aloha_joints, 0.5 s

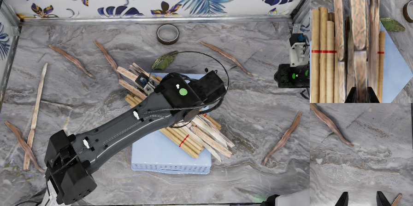R joints -13 94 77 -45 -6 -12, 400 -383 154, 47 0 -88, 0 -100 0, 37. L joints -57 122 118 -75 -30 -108, 316 -27 172, 50 13 -86, 72 -61 32, 15. Camera 11 12 838, 41 0 -91, -1 -100 -1
[-0.996, 2.125, 2.055, -1.302, -0.515, -1.878, 0.16, -0.234, 1.643, 1.347, -0.778, -0.106, -0.210, 0.39]

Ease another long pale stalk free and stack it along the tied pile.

[-1.006, 2.145, 1.994, -1.283, -0.542, -1.890, 0.00, -0.234, 1.643, 1.347, -0.778, -0.106, -0.210, 0.39]
